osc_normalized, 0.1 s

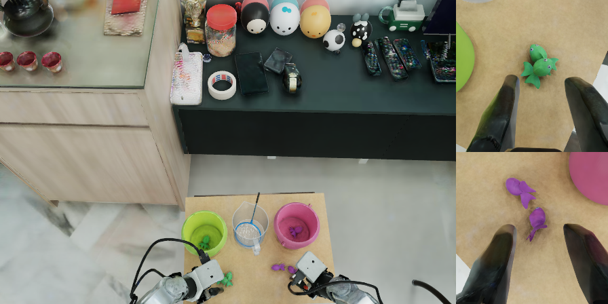R 263 -139 223, 47 46 -75, 69 -72 -1, 35. L 255 75 227, 25 -58 -77, -92 -39 0, 36. Camera 59 32 1295, 46 -1 -89, -5 -100 -2

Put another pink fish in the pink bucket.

[-0.004, 0.003, 0.000, 0.000, 0.000, 0.000, -0.02, 0.000, 0.000, 0.000, 0.000, 0.000, 0.000, -0.02]
